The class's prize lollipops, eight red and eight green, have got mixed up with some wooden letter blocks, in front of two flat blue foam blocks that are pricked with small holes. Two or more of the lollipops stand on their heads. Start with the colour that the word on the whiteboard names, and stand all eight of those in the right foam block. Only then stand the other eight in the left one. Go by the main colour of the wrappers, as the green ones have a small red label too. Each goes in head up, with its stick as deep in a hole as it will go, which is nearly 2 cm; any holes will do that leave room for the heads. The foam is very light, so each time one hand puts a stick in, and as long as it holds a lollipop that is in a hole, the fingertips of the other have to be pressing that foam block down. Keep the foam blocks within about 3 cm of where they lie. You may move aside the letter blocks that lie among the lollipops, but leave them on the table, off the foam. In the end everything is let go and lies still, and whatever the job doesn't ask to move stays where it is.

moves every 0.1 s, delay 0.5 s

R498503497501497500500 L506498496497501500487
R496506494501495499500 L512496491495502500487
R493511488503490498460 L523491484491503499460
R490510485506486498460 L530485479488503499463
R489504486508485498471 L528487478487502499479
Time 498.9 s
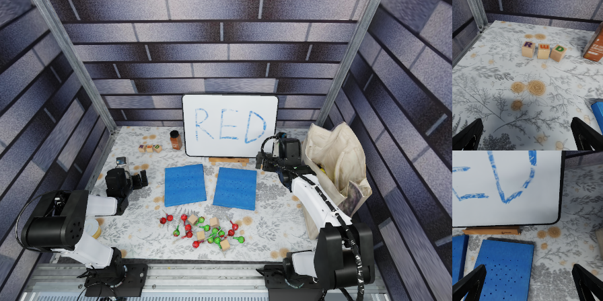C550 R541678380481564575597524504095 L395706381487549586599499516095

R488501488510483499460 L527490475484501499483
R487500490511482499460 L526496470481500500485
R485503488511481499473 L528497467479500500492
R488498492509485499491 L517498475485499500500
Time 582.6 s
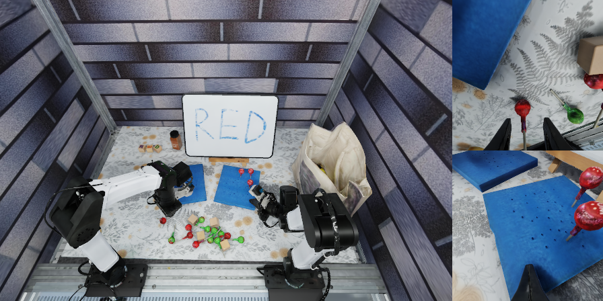C550 R524717354431550552560498580000 L441709336486599493567505426036

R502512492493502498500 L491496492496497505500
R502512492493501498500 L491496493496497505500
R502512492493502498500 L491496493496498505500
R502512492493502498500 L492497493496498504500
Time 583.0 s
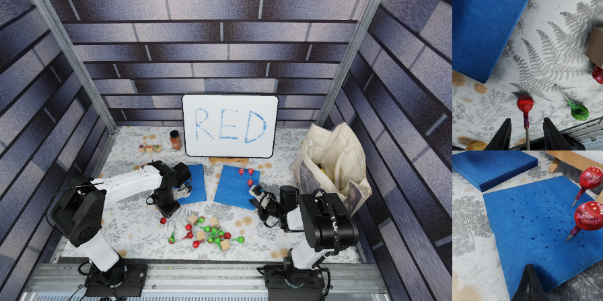C550 R524717354431550552560498580000 L438709335482598491568506427036

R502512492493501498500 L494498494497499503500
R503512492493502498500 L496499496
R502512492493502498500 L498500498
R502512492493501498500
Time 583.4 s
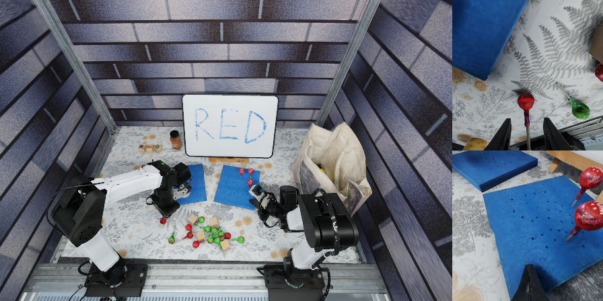C550 R524717354431550552560498580000 L438709334481598490569506428036

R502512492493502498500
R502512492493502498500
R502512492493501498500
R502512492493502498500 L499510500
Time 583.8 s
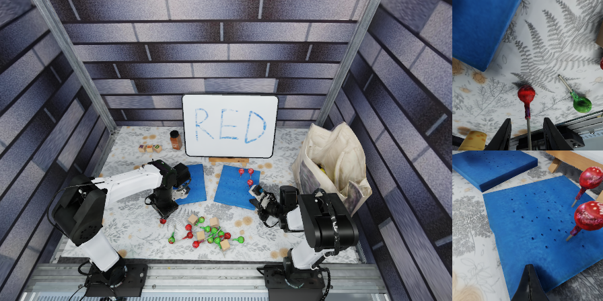C550 R524717354431550552560498580000 L436708333478597487569506428036

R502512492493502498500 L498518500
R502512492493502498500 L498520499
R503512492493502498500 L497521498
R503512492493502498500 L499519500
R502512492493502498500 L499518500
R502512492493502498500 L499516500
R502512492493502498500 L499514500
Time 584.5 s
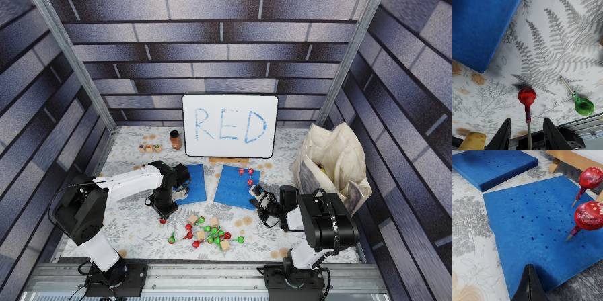C550 R524717354431550552560498580000 L435710333477596486570506429036

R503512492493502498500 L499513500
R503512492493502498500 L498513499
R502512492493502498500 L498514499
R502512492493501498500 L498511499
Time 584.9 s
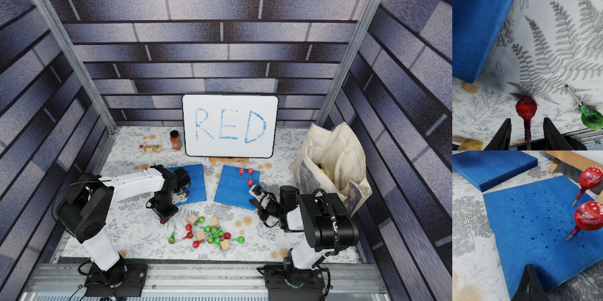C550 R524717354431550552560498580000 L435715332477596486570506429036

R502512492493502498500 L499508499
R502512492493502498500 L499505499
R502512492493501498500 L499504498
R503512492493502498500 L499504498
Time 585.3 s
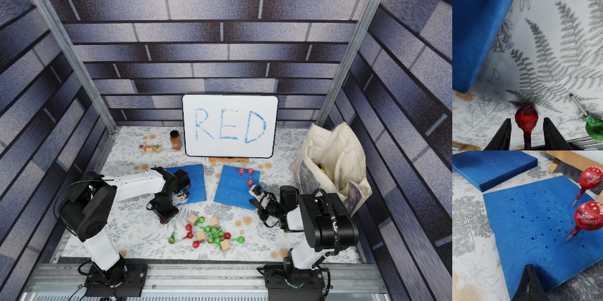C550 R524717354431550552560498580000 L434718332478596486570506429036

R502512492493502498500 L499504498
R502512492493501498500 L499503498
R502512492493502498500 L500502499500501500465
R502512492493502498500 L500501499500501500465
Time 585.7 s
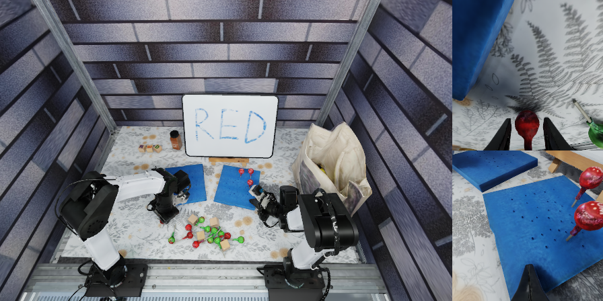C550 R524717354431550552560498580000 L434719333478597487571506429036

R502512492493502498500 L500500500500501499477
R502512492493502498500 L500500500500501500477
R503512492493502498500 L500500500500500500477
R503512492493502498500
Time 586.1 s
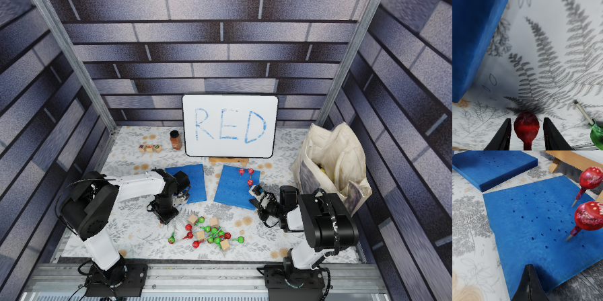C550 R524717354431550552560498580000 L434720332478597487570506429030

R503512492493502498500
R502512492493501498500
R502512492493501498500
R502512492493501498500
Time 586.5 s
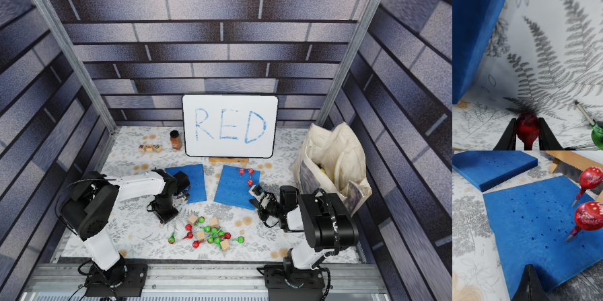C550 R524717354431550552560498580000 L434720332478597487570506428024

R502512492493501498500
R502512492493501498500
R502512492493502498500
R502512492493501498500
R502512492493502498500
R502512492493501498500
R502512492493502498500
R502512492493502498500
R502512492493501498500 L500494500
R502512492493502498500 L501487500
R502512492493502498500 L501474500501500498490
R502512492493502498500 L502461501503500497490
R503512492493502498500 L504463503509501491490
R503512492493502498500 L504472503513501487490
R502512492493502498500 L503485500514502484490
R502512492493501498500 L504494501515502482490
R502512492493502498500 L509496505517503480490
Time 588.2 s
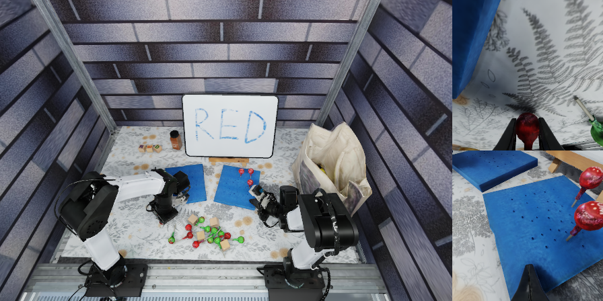C550 R524717354431550552560498580000 L434718332477596486570506428024

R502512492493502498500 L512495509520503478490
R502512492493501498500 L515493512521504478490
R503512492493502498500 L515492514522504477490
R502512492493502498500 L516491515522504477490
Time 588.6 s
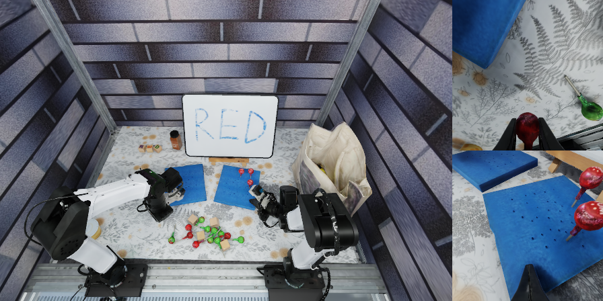C550 R524717354431550552560498580000 L433711331488599499570508429024

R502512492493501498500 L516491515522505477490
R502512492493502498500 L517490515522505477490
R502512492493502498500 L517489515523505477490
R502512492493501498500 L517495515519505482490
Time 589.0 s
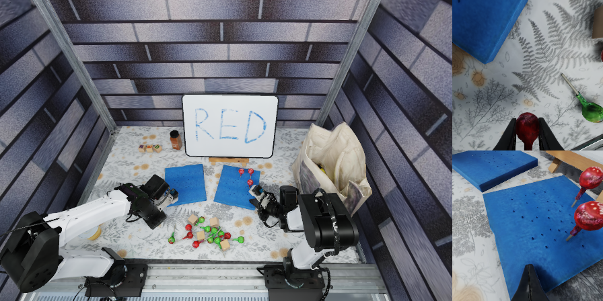C550 R524717354431550552560498580000 L432712330505599515571507430024

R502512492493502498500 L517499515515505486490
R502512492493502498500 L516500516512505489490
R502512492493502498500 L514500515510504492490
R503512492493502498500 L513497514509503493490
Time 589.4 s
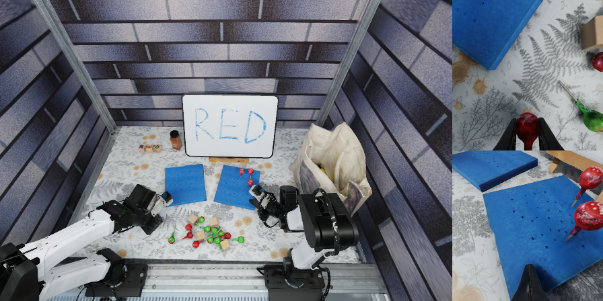C550 R524717354431550552560498580000 L432713330523592531572506431024

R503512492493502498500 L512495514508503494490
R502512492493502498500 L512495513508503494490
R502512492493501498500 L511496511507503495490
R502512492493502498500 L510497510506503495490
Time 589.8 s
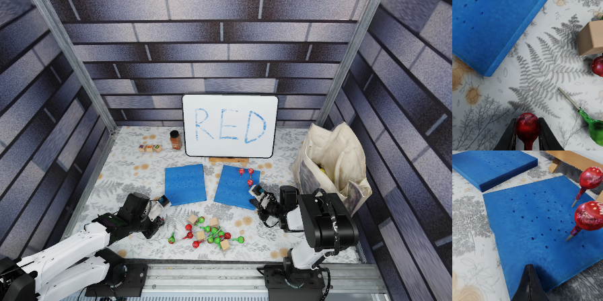C550 R524717354431550552560498580000 L433717330532587539571505430024

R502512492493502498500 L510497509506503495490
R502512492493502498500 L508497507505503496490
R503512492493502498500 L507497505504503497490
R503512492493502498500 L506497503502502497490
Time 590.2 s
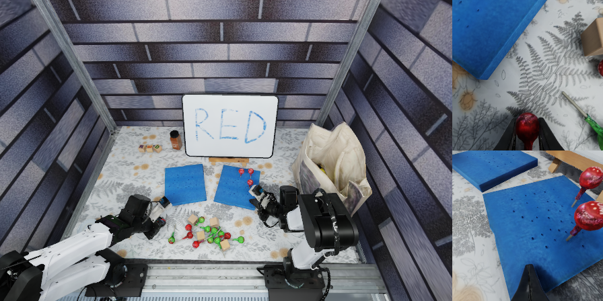C550 R524717354431550552560498580000 L434720331533585540571506430024

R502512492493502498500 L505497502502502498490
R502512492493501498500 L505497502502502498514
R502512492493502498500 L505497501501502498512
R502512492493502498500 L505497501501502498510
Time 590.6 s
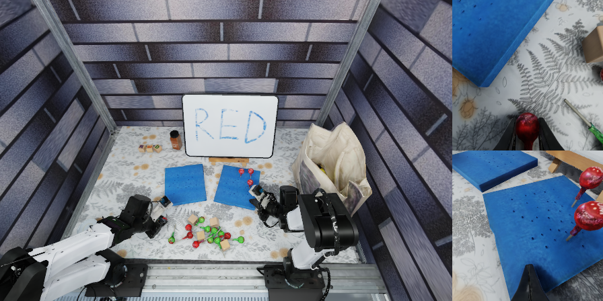C550 R524717354431550552560498580000 L435720333535583543571507430024

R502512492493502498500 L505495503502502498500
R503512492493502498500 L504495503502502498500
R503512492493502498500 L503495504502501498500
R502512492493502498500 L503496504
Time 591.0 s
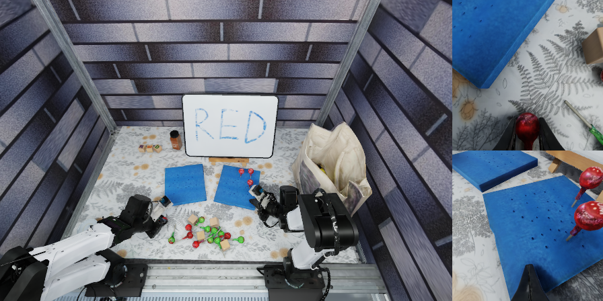C550 R524717354431550552560498580000 L435720333535583543571507430030

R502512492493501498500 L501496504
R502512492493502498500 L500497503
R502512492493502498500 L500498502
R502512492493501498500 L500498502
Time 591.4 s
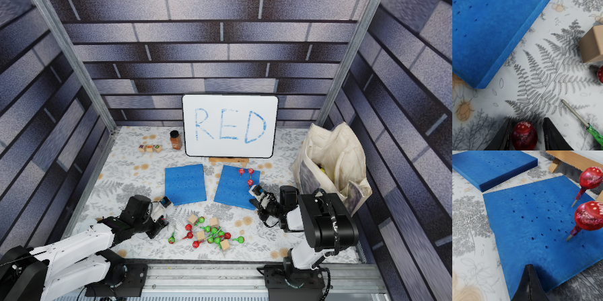C550 R524717354431550552560498580000 L435720332537583542570506428036

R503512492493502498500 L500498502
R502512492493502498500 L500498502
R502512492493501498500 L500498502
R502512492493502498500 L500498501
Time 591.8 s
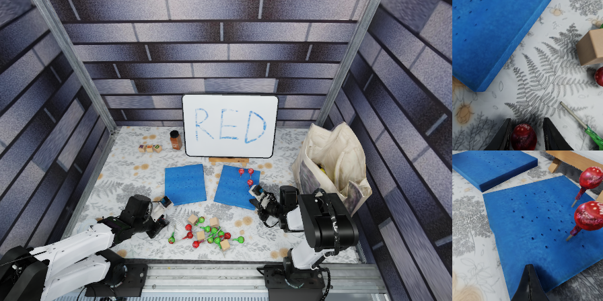C550 R524717354431550552560498580000 L436720333538582543569506428036

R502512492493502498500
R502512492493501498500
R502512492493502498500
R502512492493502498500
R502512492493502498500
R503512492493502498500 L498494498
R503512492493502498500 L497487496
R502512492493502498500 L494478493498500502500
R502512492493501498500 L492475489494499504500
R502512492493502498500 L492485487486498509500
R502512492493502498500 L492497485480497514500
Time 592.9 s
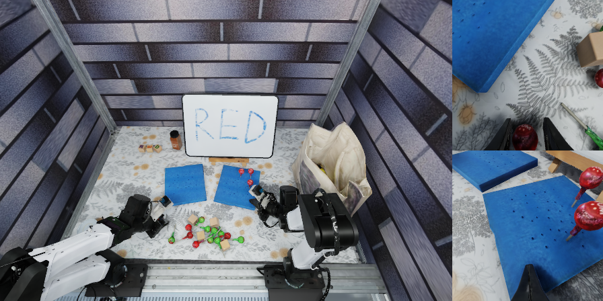C550 R524717354431550552560498580000 L436719333538582543569506428036

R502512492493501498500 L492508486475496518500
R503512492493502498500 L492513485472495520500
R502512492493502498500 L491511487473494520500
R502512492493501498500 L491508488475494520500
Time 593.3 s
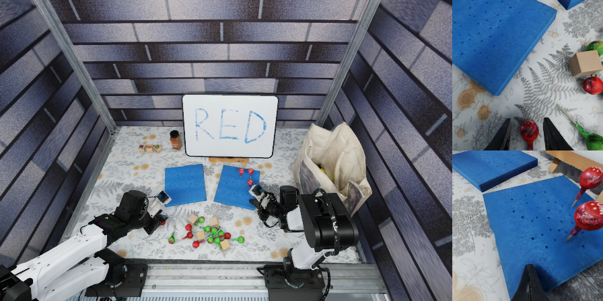C550 R524717354431550552560498580000 L436709334539580546570507429036

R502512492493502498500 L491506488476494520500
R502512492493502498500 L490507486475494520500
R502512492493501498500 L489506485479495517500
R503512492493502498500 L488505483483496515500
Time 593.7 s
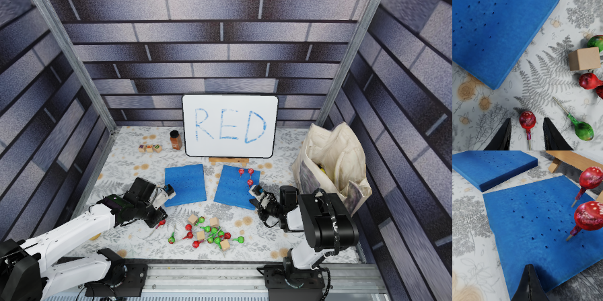C550 R524717354431550552560498580000 L437708335526592529571502429036

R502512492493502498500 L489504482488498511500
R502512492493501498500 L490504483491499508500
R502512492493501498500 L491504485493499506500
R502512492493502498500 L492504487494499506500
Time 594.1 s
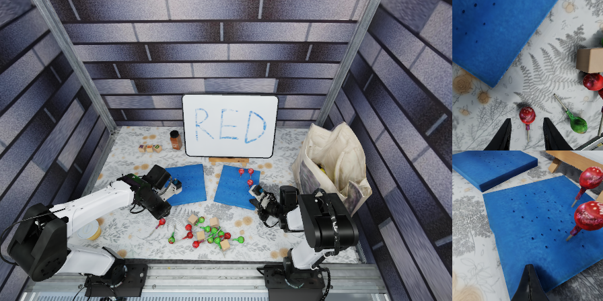C550 R524717354431550552560498580000 L437708336510599510574499433036

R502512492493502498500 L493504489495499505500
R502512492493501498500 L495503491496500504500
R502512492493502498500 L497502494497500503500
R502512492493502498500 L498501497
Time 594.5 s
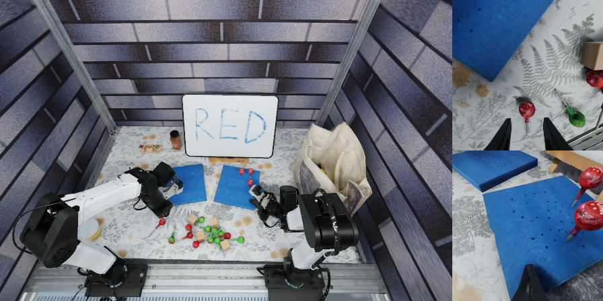C550 R524717354431550552560498580000 L437708335504600502575499434036

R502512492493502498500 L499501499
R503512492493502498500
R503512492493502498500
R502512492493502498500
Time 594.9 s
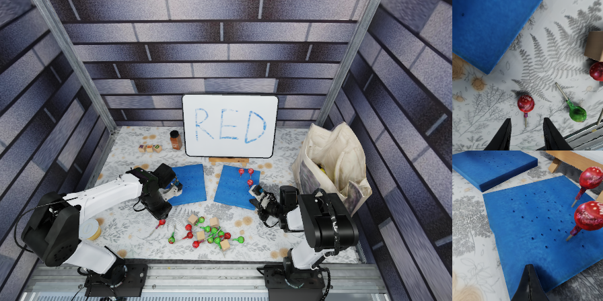C550 R524717354431550552560498580000 L435709333500600498576499435036

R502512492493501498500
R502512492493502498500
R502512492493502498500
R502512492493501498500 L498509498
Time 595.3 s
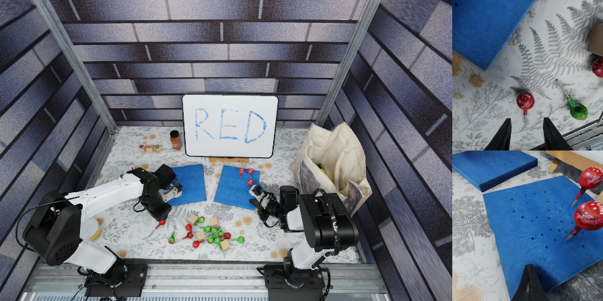C550 R524717354431550552560498580000 L435709332498600497576499435036

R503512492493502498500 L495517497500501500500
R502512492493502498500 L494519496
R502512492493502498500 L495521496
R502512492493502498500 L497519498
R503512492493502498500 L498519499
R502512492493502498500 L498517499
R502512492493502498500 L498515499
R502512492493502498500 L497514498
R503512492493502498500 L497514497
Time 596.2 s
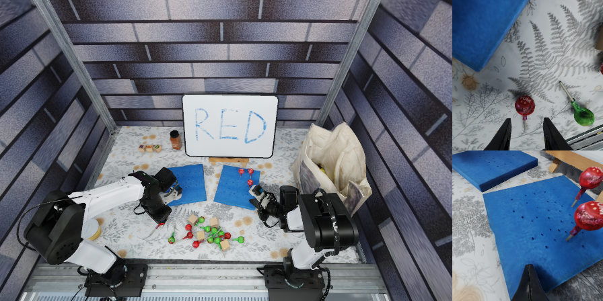C550 R524717354431550552560498580000 L434713331498600496576499435036

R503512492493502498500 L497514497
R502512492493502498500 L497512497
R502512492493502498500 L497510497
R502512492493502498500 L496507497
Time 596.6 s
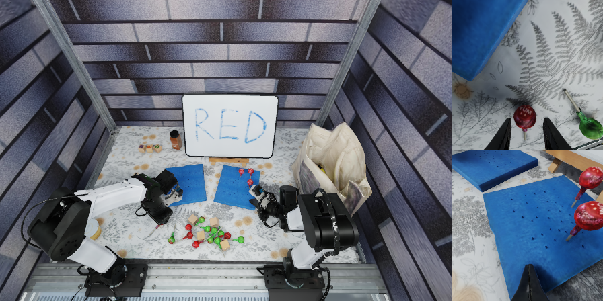C550 R524717354431550552560498580000 L434717332498600497576499435036

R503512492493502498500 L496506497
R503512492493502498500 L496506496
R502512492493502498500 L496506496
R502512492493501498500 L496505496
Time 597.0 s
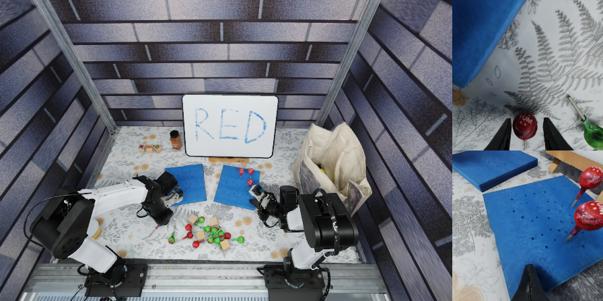C550 R524717354431550552560498580000 L434720332498600497576499435036

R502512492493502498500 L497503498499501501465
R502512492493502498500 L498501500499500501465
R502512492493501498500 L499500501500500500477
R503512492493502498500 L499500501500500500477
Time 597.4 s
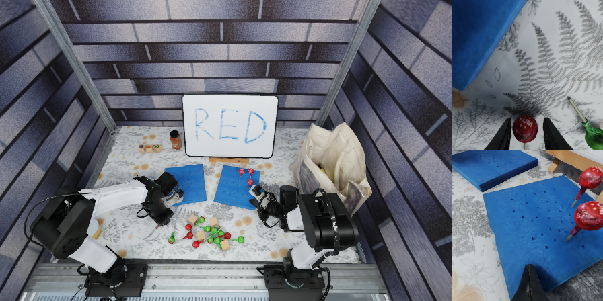C550 R524717354431550552560498580000 L434720332499600497576499435036

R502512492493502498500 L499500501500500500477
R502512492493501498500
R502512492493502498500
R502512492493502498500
